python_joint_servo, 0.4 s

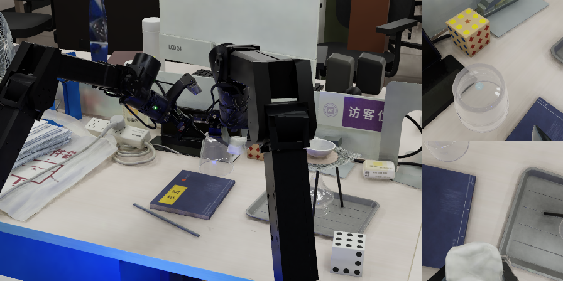R joints 36 116 109 -52 12 18, 443 -47 154, 49 11 -86, 22 -98 0, 34. L joints -12 130 109 -18 29 24, 581 107 112, 54 -60 -59, -74 -67 0, 86. Camera -749 -468 699, 85 34 -39, 37 -93 0
right.servo_j([0.622, 2.026, 1.896, -0.903, 0.205, 0.309])
right.gripper.move(0.034)
left.servo_j([-0.206, 2.273, 1.899, -0.318, 0.507, 0.414])
left.gripper.move(0.086)

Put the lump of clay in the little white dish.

right.servo_j([0.427, 1.996, 2.053, -1.068, 0.101, 0.122])
left.gripper.move(0.088)
